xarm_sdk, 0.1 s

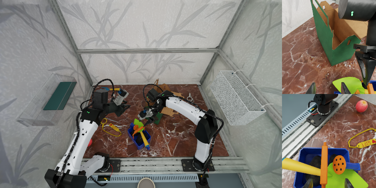R 204 53 201, -42 65 -63, 80 59 6, 41. L 276 147 302, 53 -69 -50, -79 -61 1, 33. Camera -133 63 882, 65 0 -76, -1 -100 -1
right.set_servo_cartesian([204.5, 53.0, 201.2, 174.2, -50.5, 130.7])
right.set_gripper_position(376)
left.set_servo_cartesian([276.4, 147.1, 302.5, 179.3, -60.3, -51.5])
left.set_gripper_position(300)

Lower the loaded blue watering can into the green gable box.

right.set_servo_cartesian([195.5, 53.4, 190.1, 179.5, -51.9, 126.6])
right.set_gripper_position(385)
left.set_servo_cartesian([270.5, 144.5, 310.0, 180.3, -61.9, -53.9])
left.set_gripper_position(308)
